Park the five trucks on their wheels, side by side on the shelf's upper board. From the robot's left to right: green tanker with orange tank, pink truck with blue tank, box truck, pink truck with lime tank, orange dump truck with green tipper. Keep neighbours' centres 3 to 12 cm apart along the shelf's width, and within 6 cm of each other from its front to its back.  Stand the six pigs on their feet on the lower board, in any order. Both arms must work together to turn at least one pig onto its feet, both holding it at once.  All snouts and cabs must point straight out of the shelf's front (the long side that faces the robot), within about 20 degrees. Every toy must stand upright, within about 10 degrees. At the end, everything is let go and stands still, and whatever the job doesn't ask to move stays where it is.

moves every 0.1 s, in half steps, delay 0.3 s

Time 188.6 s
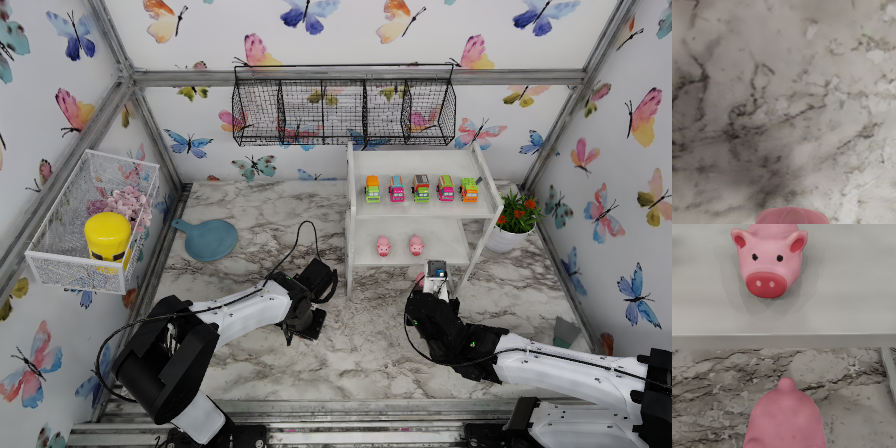C550 R549678357502543590600499498025 L481707345505598518595501467025

R528472497503490497500 L516484527511482496500
R528474495505492498500 L516484527510484498500
R526470496507494499500 L515486526510488498500
R519474496507494499500 L514486524510490498500
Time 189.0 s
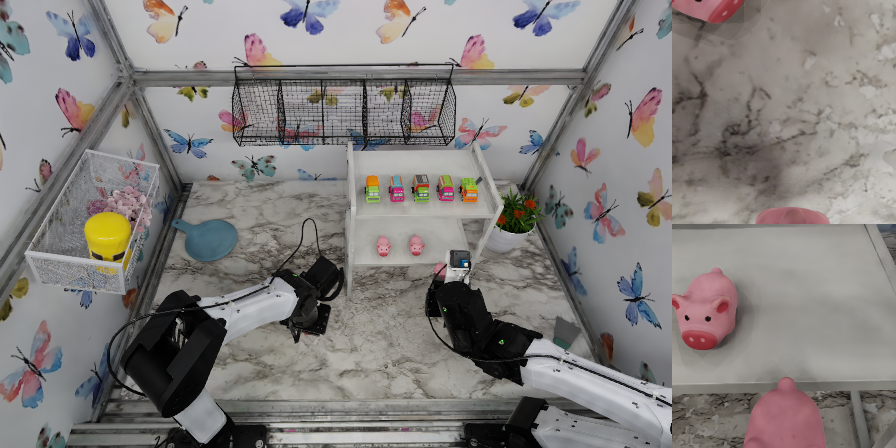C550 R558671359502540592600500498025 L484707347505598520597500477025

R515478496504494500500 L512486523510492498500
R513480495504496500500 L513486521509492500500
R512480497505496502500 L512484523509492500500
R512478497505496502500 L513484521509492500500
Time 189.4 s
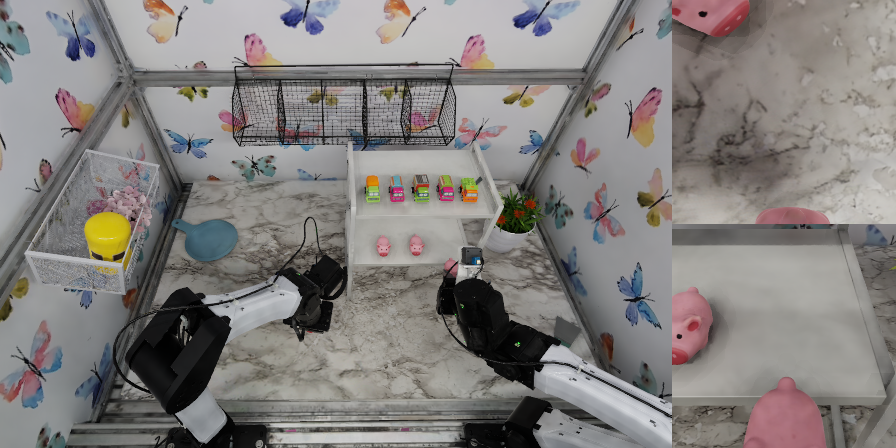C550 R562667359501538592600499499025 L485706348504598521598500482025

R512478497505496502500 L509486519509494500500
R508480497505496502500 L507488518509494500500
R502484496505496502500 L505488518507496499500
R500488496505496504500 L505486518507498499500
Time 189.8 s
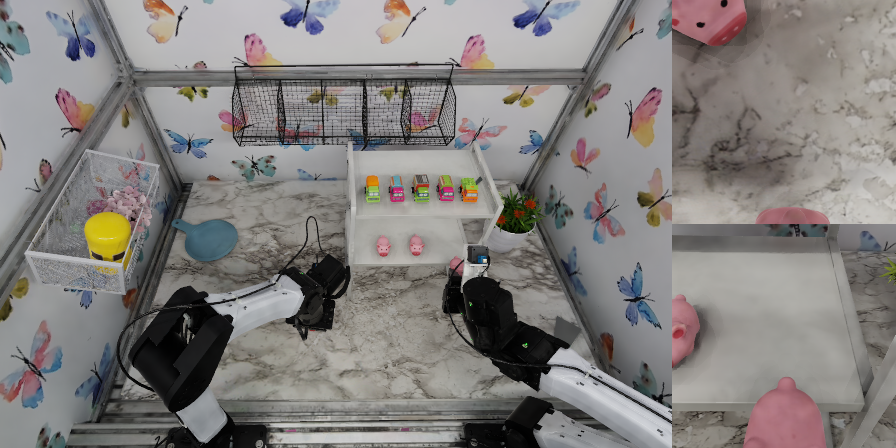C550 R565666360501537593600498499024 L486706349504597522599499485025

R500488496505498504500 L506486516507498499500
R500486496505498504500 L505486518507498499500
R499486497505498504500 L504488515506498501500
R499488497 L502492510
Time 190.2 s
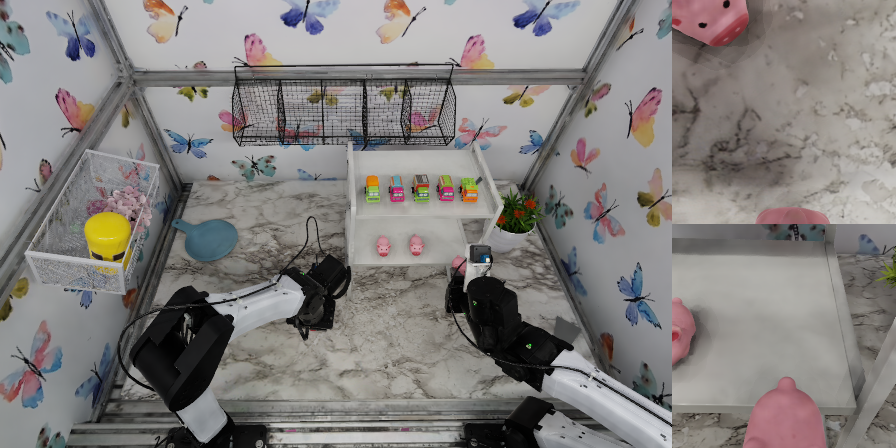C550 R566665359501537593600497500024 L487706349504597523599499487025

R498492499 L500498504
R500496500
hold
hold
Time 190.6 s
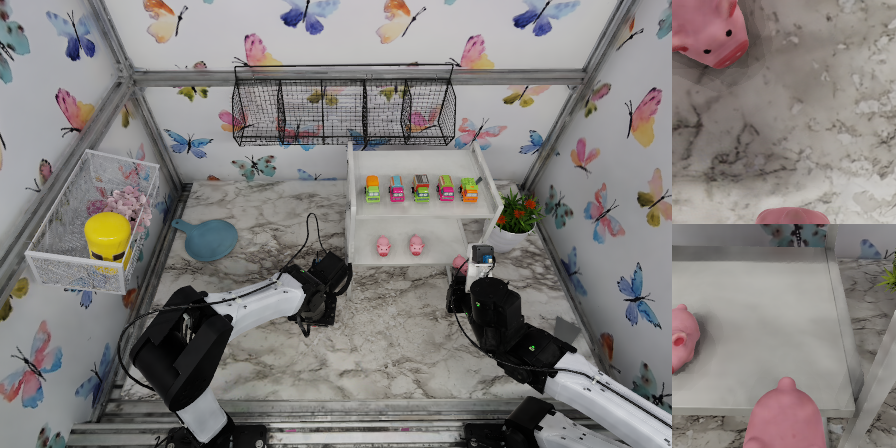C550 R566664359500535594600499501024 L487704351504597526599499487025

hold
hold
R491488525506500505500 L502504501501484498500
R483478549513498510500 L504510502501468498500
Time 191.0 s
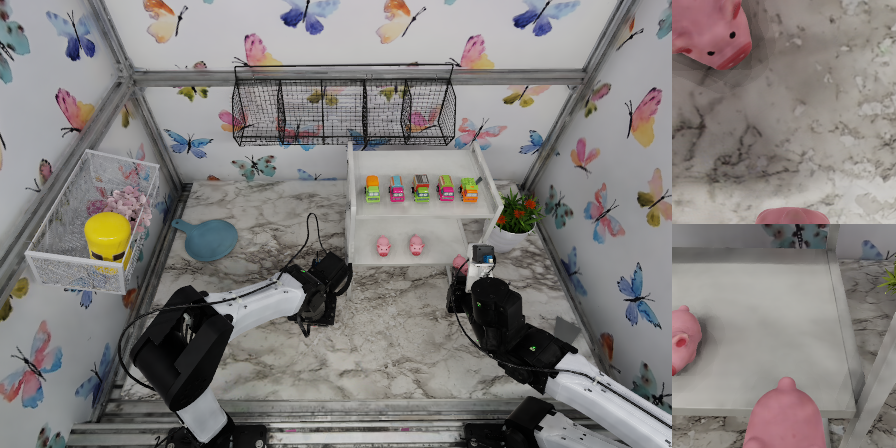C550 R566664359499535594600499501024 L487705351503597526599500488025

R484486576512500508500 L509516500501458498500
R485488583510502507500 L513516499501456498500
R486484566509500504500 L509510500502464496500
R488474556512500508500 L509510500502468496500
R491468551514500508500 L508510501501472498500
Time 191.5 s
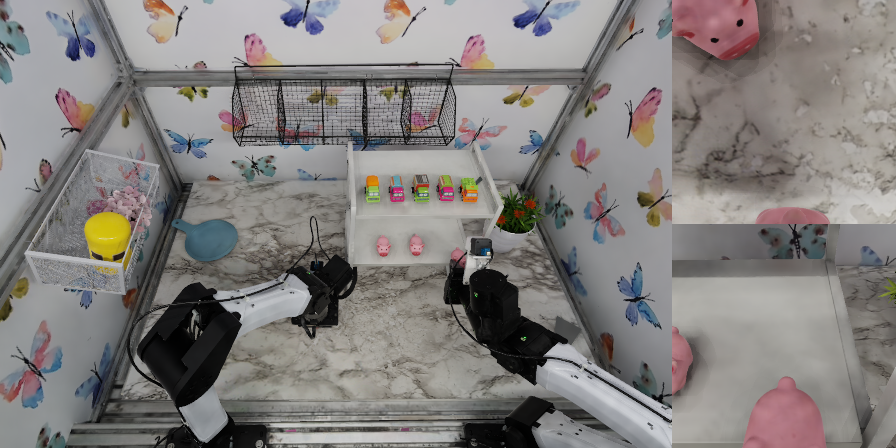C550 R566668367502537593600499499024 L489707351499597526600500502025

R493482550511502505500 L511512500500476500500
R493486541507500503500 L508510501500482500500
R492486532507500503500 L504510500502484501500
R492484527507500503500 L503510499502488501500
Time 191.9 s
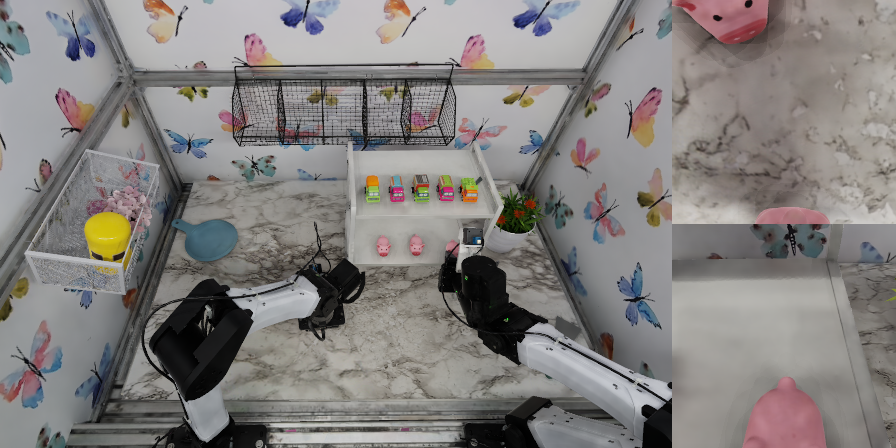C550 R566669373503536593600499497024 L491709351497596526599499515025

R493486525507500503500 L503510499500490500500
R493490525505500502500 L503510499500492500500
R495492522505500502500 L500510500499492502500
R494494519 L499510497
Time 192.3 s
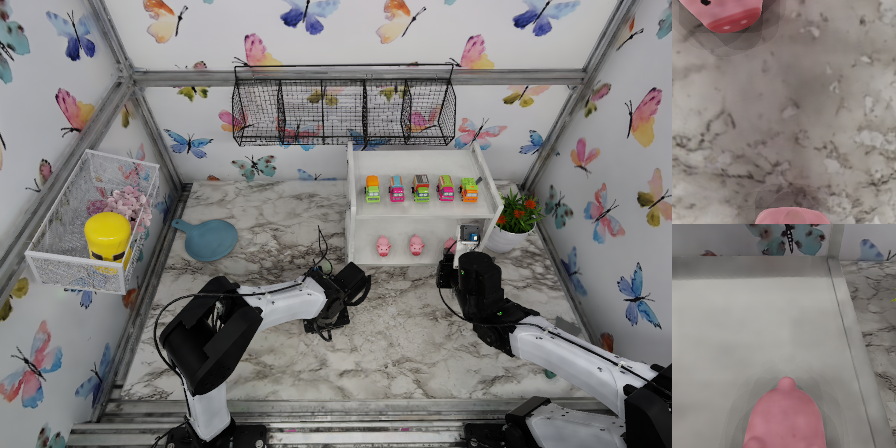C550 R566671376504536593600499497024 L492711351496596526598498521025

R495494515504500502500 L497510497
R494494513 L496506498
R495494511 L495504498
R495492511 L493504497
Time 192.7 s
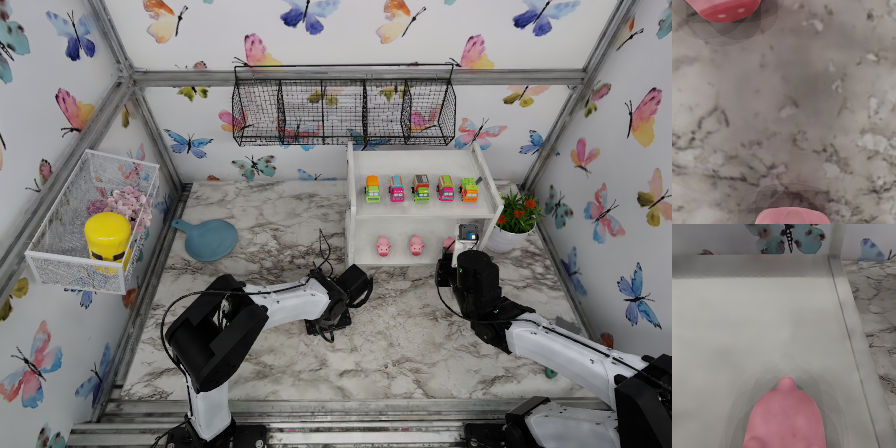C550 R566672378504536593600498497024 L493712350495596526597498524025

R495492511 L493504497
R495492511 L493504497
R495492511 L493504497
R496490509 L493504497
R498492505 L494502495
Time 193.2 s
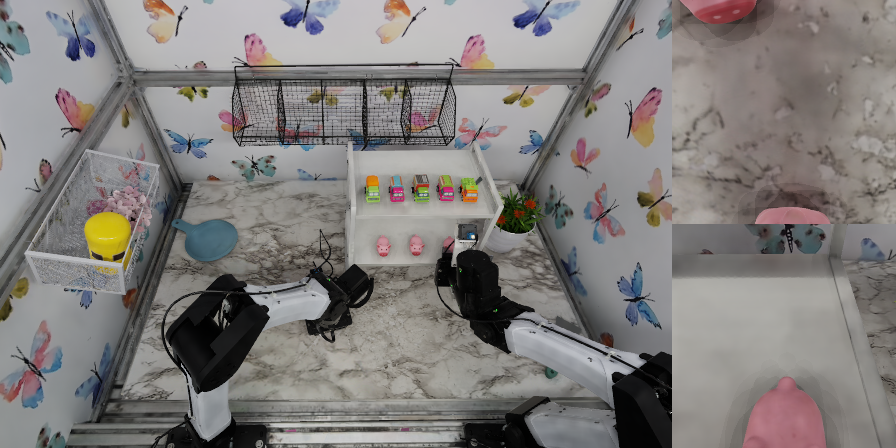C550 R566673378504536593600498497024 L493712351495596527597498525025

R498492504 L494502495
R499494502 L495502496
R499496502 L495502496
L495502496
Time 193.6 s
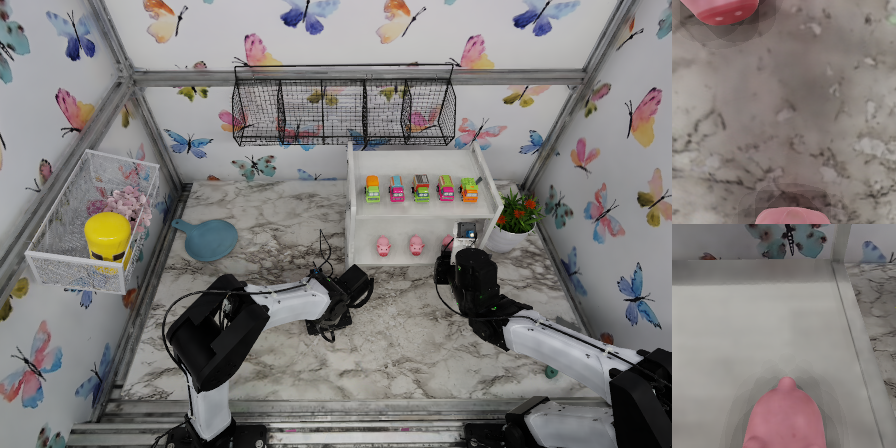C550 R566672379504536593600499497024 L493713351495596527597498525025

L497502497
L496502498
hold
R500500500500500500514 L498502499500500500521
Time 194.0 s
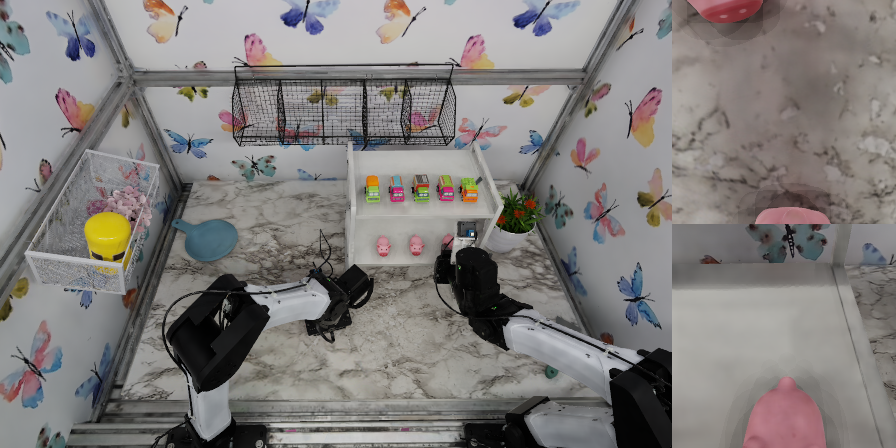C550 R566672380504535593600499497024 L493713350494596526597499525025

R500500500500500500512 L500500500500500500521
R500500500500500500508 L500500500500500500513
hold
hold
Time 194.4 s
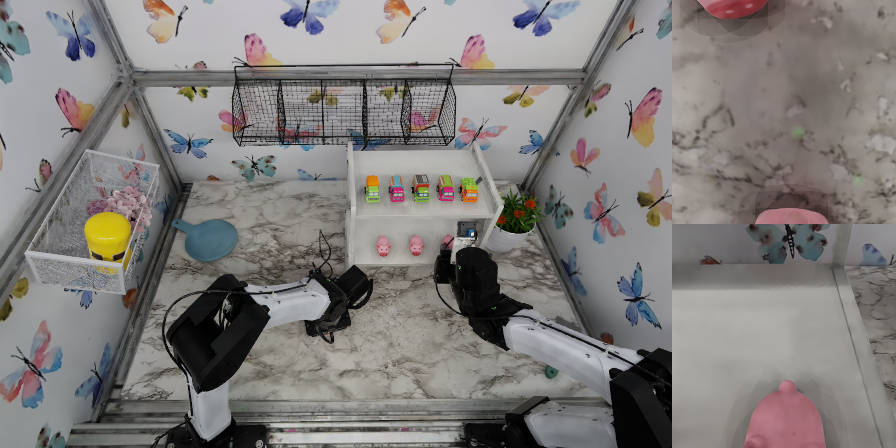C550 R566672380504535593600499497033 L493713350494596526597499525038

hold
R502504496 L493490490497500503500
R503510493500502500500 L487480481492498508500
R504512486498502499500 L494462480494500504500
R505516478 L507440484498504499500
R508518466493504497500 L513426495503510493500
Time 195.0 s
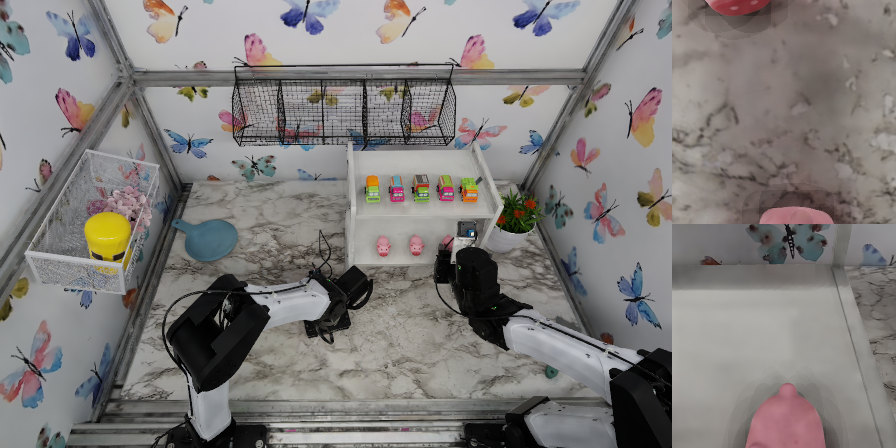C550 R566671380504535594600499497036 L491713349492597524597502525044

R513520456493506497500 L513418501503512488500
R513512447493506497500 L496418509505516485500
R517514442493508497500 L483418514504522482500
R507512444494508499500 L464418521507524479500
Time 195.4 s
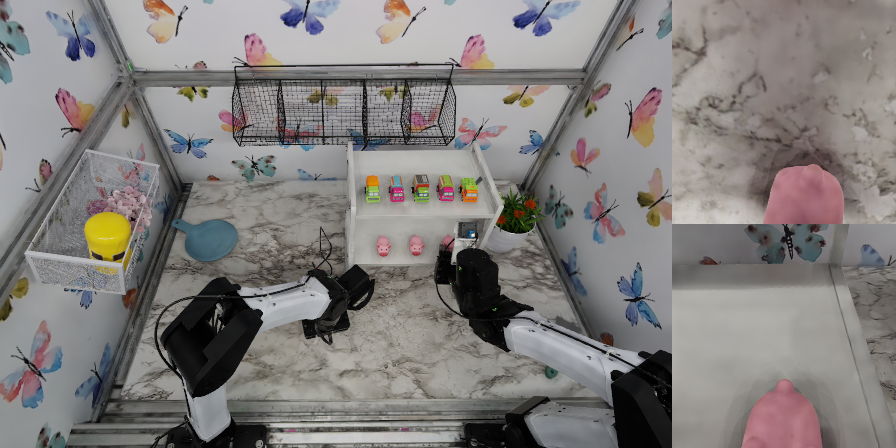C550 R566671379504535594600499496036 L491708347491597523597503524044

R496510446493508501500 L455422524509526480500
R468516453492504503500 L449434517510530483500
R448520459491502505500 L449442512511532485500
R460518471494504504500 L467460505508528488500
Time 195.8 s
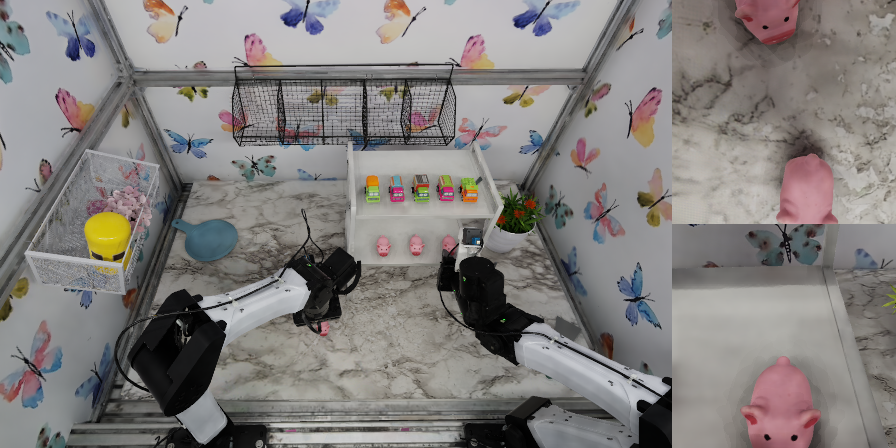C550 R565668372504533594600500496036 L487696350500596527598495518044

R456518480496504505519 L474462504509526489500
R450520484497504503519 L476464505512526488500
R437522483497502503510 L469462506514524489500
R428522479497500503500 L468454508520524489500
